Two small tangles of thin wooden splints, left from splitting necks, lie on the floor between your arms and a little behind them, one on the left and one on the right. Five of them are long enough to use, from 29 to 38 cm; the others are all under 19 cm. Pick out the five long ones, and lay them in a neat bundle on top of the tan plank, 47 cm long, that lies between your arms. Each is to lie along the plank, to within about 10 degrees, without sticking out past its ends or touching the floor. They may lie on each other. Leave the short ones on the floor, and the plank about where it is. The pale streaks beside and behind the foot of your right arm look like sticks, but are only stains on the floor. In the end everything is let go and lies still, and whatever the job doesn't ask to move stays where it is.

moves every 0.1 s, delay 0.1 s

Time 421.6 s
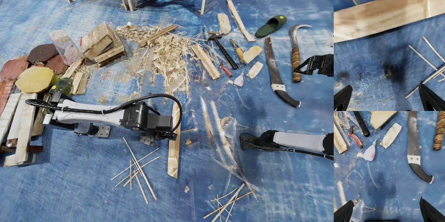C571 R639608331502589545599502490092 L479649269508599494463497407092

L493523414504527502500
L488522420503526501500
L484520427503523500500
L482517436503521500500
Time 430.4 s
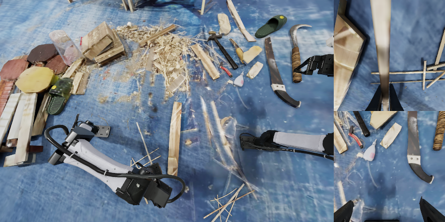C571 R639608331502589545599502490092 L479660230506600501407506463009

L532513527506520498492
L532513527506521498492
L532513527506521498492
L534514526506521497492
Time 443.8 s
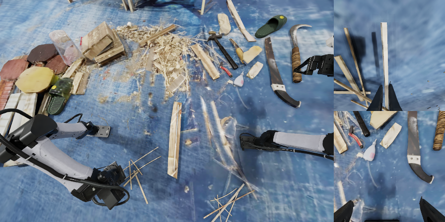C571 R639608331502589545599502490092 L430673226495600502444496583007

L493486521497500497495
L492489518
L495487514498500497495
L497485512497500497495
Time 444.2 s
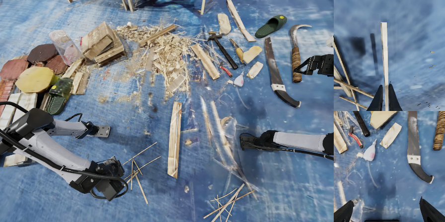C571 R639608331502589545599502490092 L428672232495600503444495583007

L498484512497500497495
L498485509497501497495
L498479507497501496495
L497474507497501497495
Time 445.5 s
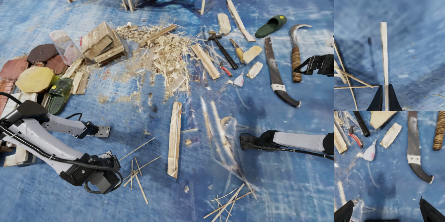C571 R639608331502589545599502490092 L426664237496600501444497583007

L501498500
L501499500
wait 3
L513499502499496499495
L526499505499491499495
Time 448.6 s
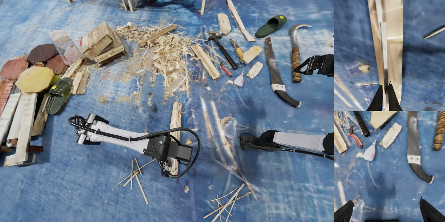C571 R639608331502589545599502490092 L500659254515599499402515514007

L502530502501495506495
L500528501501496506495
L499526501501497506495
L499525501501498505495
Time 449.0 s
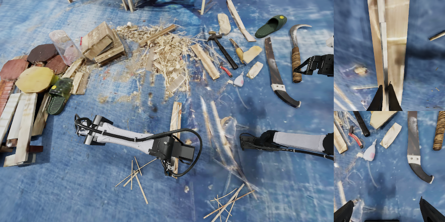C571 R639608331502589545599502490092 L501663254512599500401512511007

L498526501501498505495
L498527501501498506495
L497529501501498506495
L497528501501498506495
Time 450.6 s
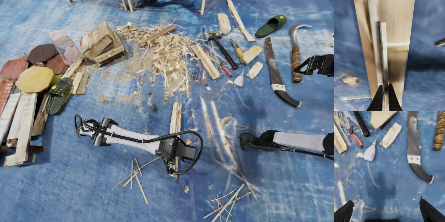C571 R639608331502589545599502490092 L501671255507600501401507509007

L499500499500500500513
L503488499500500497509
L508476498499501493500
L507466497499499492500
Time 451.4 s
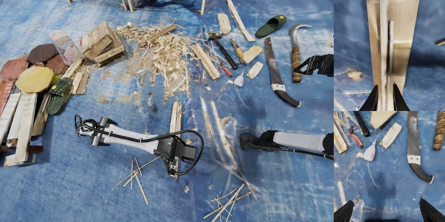C571 R639608331502589545599502490092 L502666255510599501401510504019

L484479489499478497500
L480487486499476500500
L480489486499474500500
L481488488499473500500
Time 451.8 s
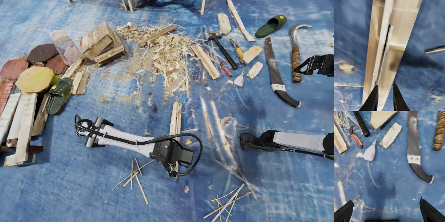C571 R639608331502589545599502490092 L498666253508600503402508483019

L480488489499473499500
L482484488498472498500
L483481487498472497500
L485479486498472496505
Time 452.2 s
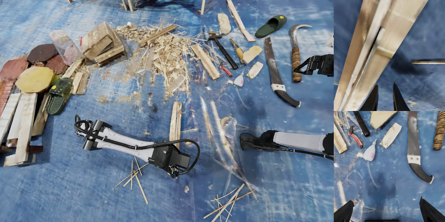C571 R639608331502589545599502490092 L492669251501600506410504457019

L484479486498472496505
L484480485498472496500
L484481485497472496500
L483481485497472496500
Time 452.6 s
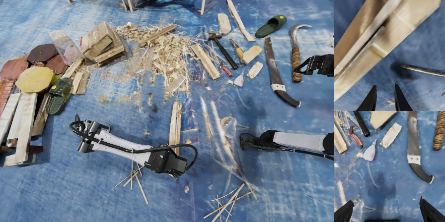C571 R639608331502589545599502490092 L487669248499600507428504431023

L483481485497472496500
L484481484496472496500
L484481483496473495500
L485482483495472495500
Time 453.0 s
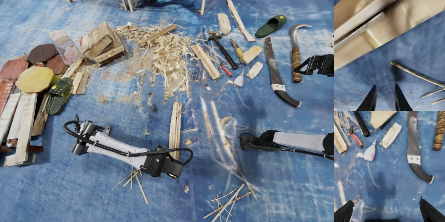C571 R639608331502589545599502490092 L482669246496600507450504414023

L485482482495472495500
L485482482495472495500
L484483483495472495500
L484483483495472495505
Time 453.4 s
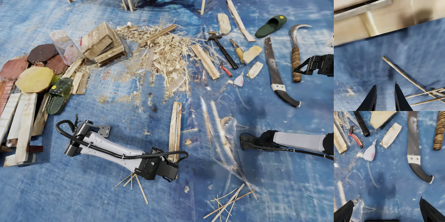C571 R639608331502589545599502490092 L478668243496600505472504404023

L484483483495472495505
L484485483496472495500
L483486483496472496500
L483489484497472496500
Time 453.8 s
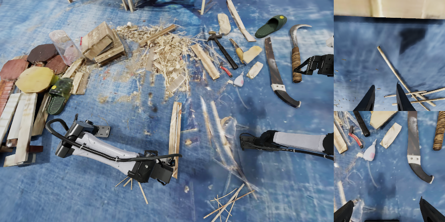C571 R639608331502589545599502490092 L473669240497600503500503400028

L484490485497473496500
L489489488497480496500
L490489488497482496500
L491489489497484495500
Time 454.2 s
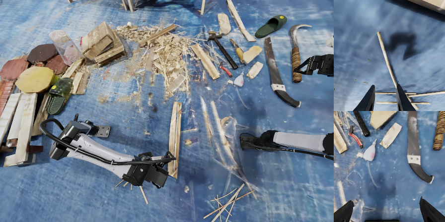C571 R639608331502589545599502490092 L469670238496600503525503403028

L490489489498485496500
L491488490498488496500
L493488490498489496500
L492488490498489496500
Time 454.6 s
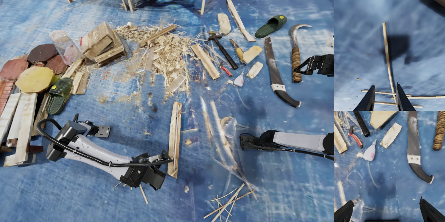C571 R639608331502589545599502490092 L466672236496600503539504408028

L492489490498489496500
L493488490497490496500
L495487492497493496500
L497486493497496496500
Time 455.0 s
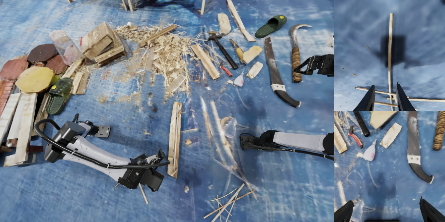C571 R639608331502589545599502490092 L464673235496600503549505413028

L498485493497499496500
L498485493497500496500
L498485493497501496500
L498485494498501496500
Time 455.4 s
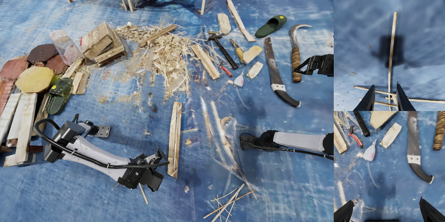C571 R639608331502589545599502490092 L464672235496600503552504415028

L499488495498501496500
L499494497
hold
hold
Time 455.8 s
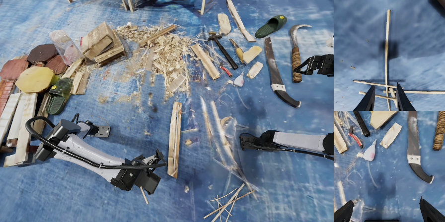C571 R639608331502589545599502490092 L464669234500600500551500414028

hold
hold
L500510500
L500517499
L498518500
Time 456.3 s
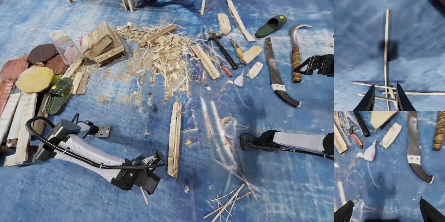C571 R639608331502589545599502490092 L464670233501600500551499414028

L497518500
L498518501
L498518501
L497519502502501503500
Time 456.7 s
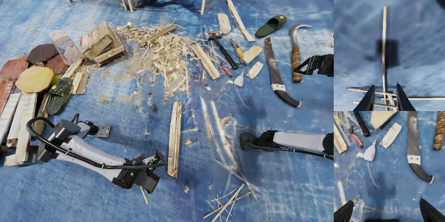C571 R639608331502589545599502490092 L464673233502600499551498414028

L497518502502501503500
L497519502502501503500
L497520502502501504500
L497522503502501504500
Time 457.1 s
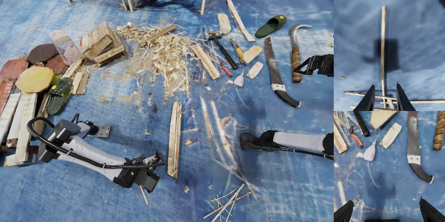C571 R639608331502589545599502490092 L464675233503600499551497414028

L496520503503501504500
L496518503503501504500
L497515503502501504500
L497514503502501504500
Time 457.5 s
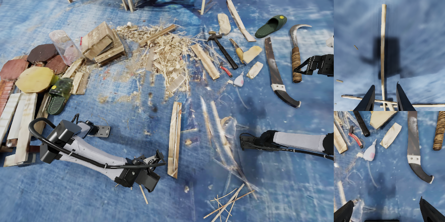C571 R639608331502589545599502490092 L464676233503600499551497414028

L497514502502501504500
L497514502502501504500
L498511502502500503500
L499505501
hold
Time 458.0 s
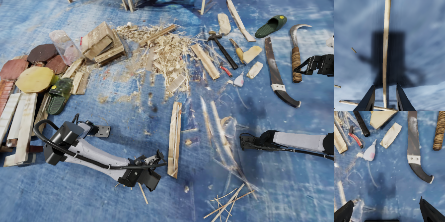C571 R639608331502589545599502490092 L463680233500600501551500414028

hold
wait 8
L500501500500501500473
L500501500500501500473
L500501501500500500492
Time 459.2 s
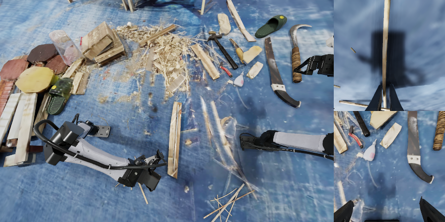C571 R639608331502589545599502490092 L463680233500600500551500414007

hold
hold
hold
L506491498504500499496
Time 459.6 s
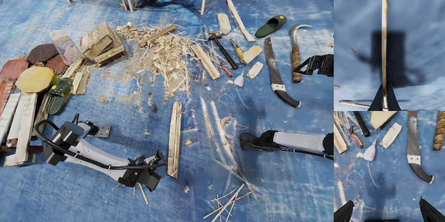C571 R639608331502589545599502490092 L463680233500600500551500414005

L511481494507500498496
L515474492512500498496
L517470491516499497496
L516473494519498498496
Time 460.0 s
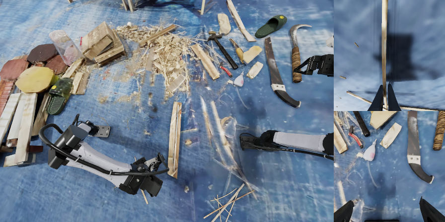C571 R639608331502589545599502490092 L464676232495599510549511414005

L514479497520497498496
L512482497516496497496
L511483495512496496496
L507481486504497493496
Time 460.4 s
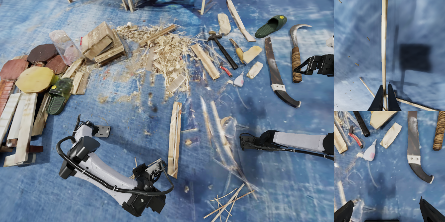C571 R639608331502589545599502490092 L464671231489595530547532418005

L503482478497499492496
L501482482495499493496
L503481488493499493496
L506481502492498494496
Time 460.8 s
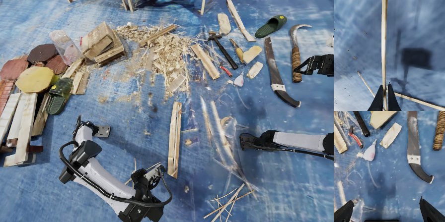C571 R639608331502589545599502490092 L464670227491594532547532418005

L504479516493498496496
L502476529493498498496
L506475536492498497496
L506477538491499498496
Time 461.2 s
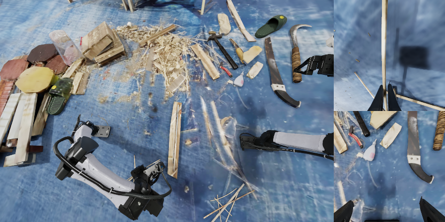C571 R639608331502589545599502490092 L463670231490595528549529418005

L504478536491500498496
L502480524493501498496
L502480520493502498496
L503481517493502497496
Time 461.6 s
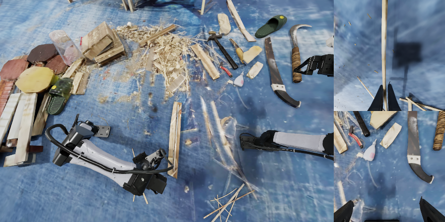C571 R639608331502589545599502490092 L464668243488596523549526417005

L503481518493501496496
L504481515494500496496
L503477511491500494496
L503475509488500491496
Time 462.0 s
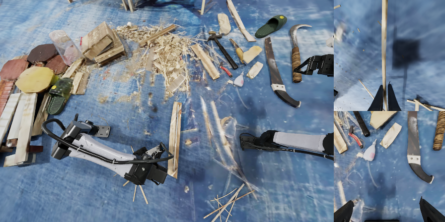C571 R639608331502589545599502490092 L464668248487597520548523416005

L502470508484500489496
L502467507482499488496
L502472504486500491496
L501479501491500494496
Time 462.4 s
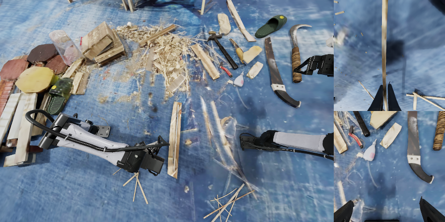C571 R639608331502589545599502490092 L464664251495600507550508414005

L501485498495500496496
L501486499496500496496
L502485500497500496496
L502485500497499496496
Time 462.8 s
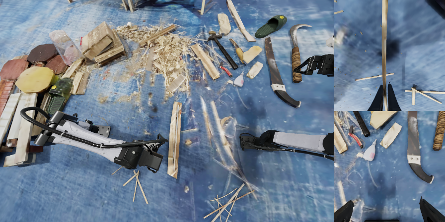C571 R639608331502589545599502490092 L464663250496600503550504413005

L502487501497499496496
L502490501498499497496
L501496501
hold
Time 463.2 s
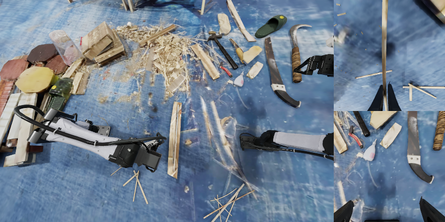C571 R639608331502589545599502490092 L464659250500600500550500413005

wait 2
L509501509500494500496
L518501518499488499496
L527502525499482499496
L533502525499479498496
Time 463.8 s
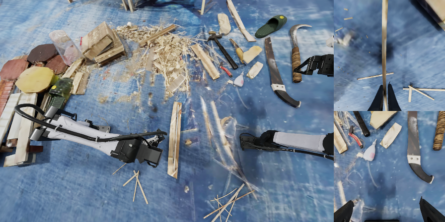C571 R639608331502589545599502490092 L467658255501600499556499417005

L533505523499478499496
L532507524499478500496
L532507524499477500496
L532507525499477500496
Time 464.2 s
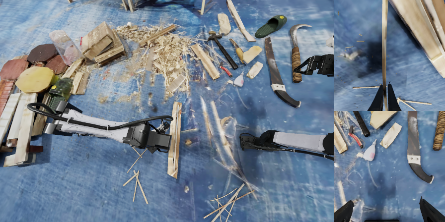C571 R639608331502589545599502490092 L477658264505600499572495431005

L531507525499477500496
L531507525499477499496
L531508525499477499496
L531508526499476500496
